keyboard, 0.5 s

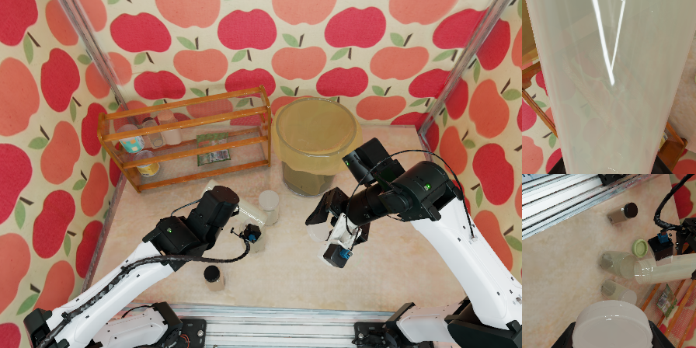R 114 588 263, -57 82 2, -73 -52 44, 54. L -110 663 377, 9 60 80, -54 70 -47, 54. Camera 919, -2 82 57, 100 2 0

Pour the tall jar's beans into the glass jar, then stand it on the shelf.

R> x17 L> d24 f10 s39 k10 q1 l18 x17
